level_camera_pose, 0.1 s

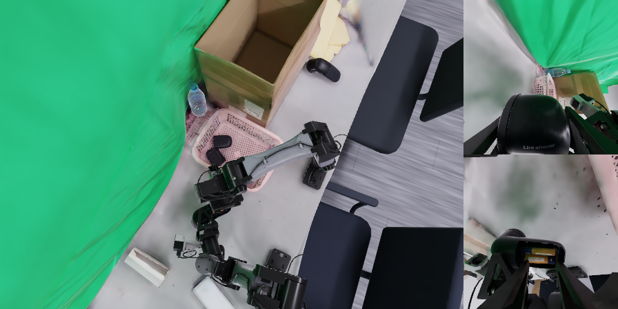R -35 1065 125, -16 95 -26, 91 25 33, 44. L -105 1097 94, -33 22 92, 14 -95 28, 76. Camera 1200, 0 96 27, 100 0 0
R491766281484595474591525533044 L474774274467522592514405528076

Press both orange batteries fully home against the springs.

R491766283483595475591525532044 L474774274468522592514405527035
